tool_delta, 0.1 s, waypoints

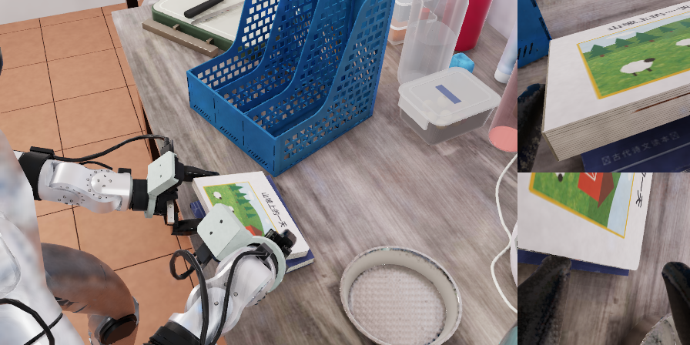R 20 637 451, 22 67 71, 63 -65 42, 48. L -72 668 575, 94 29 16, 12 17 -98, 78. Camera 706, 0 72 69, 100 0 0

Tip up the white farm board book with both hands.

R509502500498504498499 L508519502504504496500
